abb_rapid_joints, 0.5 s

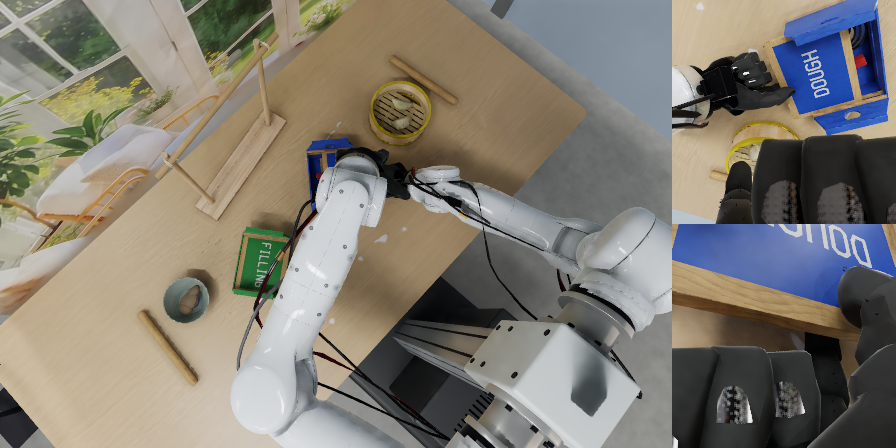R joints -98 -71 77 -96 74 25 -47, 466 -201 52, 98 18 7, -6 -4 100, 10, tips 2 -141 173, 5 -171 178, 3 -140 115, 13 -136 104, 23 -130 90. L joints 18 -76 -15 -90 20 11 -62, 383 -120 274, -58 -7 -81, 76 -41 -51, 88, tips -68 99 180, -67 214 181, -9 137 114, 2 136 103, 13 133 91. Camera 287 129 1130, 12 -16 -98, -75 -66 1
T_ROB_R: MoveAbsJ [-97.8,-70.8,76.8,-96.1,74.4,24.8,-46.6], vmax, fine, tool0;
T_ROB_R: g_MoveTo 9.7;
T_ROB_R: Set_thumb [1.8,-140.5,173.3];
T_ROB_R: Set_index [4.8,-171.0,177.7];
T_ROB_R: Set_middle [3.4,-139.5,114.5];
T_ROB_R: Set_ring [12.7,-136.3,103.7];
T_ROB_R: Set_little [22.7,-130.2,90.5];
T_ROB_L: MoveAbsJ [17.6,-76.3,-15.2,-90.5,20.3,11.2,-61.8], vmax, fine, tool0;
T_ROB_L: g_MoveTo 88.0;
T_ROB_L: Set_thumb [-67.5,99.4,180.1];
T_ROB_L: Set_index [-66.7,213.9,180.6];
T_ROB_L: Set_middle [-8.7,136.8,113.7];
T_ROB_L: Set_ring [2.0,135.7,103.1];
T_ROB_L: Set_little [12.9,132.6,90.6];

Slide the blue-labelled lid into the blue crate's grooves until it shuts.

T_ROB_R: MoveAbsJ [-98.2,-70.4,77.0,-96.3,74.5,24.8,-46.4], vmax, fine, tool0;
T_ROB_R: g_MoveTo 27.5;
T_ROB_R: Set_thumb [-4.8,-135.2,176.4];
T_ROB_R: Set_index [0.8,-178.8,181.3];
T_ROB_R: Set_ring [12.8,-136.3,103.7];
T_ROB_R: Set_little [22.6,-130.2,90.4];
T_ROB_L: g_MoveTo 89.6;
T_ROB_L: Set_thumb [-67.2,99.7,180.2];
T_ROB_L: Set_index [-66.3,213.7,180.7];
